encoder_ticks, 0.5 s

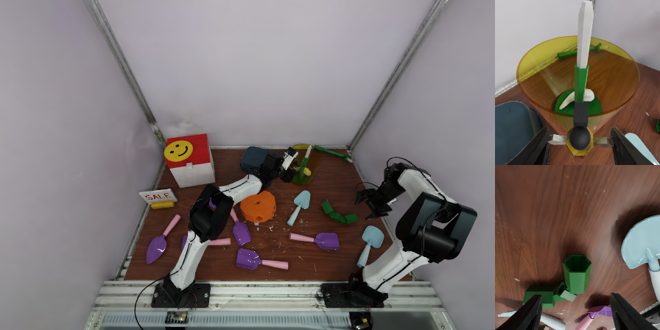R joints -29 107 83 -73 -9 46, 292 -432 82, -5 20 -98, -97 -25 0, 65. L joints -39 132 102 5 12 3, 483 -142 144, 55 -73 -41, -78 -62 5, 64. Camera -49 63 800, 64 1 -77, 0 -100 -1
1722,3270,2996,1220,1951,2572,65,1599,3545,3212,2105,2180,2085,64

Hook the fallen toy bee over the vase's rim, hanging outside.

1725,3270,2974,1242,1949,2573,65,1600,3545,3210,2110,2181,2089,80
